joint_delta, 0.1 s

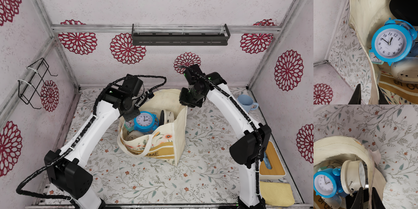R joints 26 121 129 -75 -3 40, 430 -79 223, 35 21 -91, -17 -94 -29, 13. L joints -26 95 100 -67 -15 36, 368 173 259, 52 4 -85, -72 -51 -47, 21. Camera -128 62 891, 64 -1 -77, -1 -100 0

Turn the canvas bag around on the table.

R493508574465477447487 L501505544476486496479
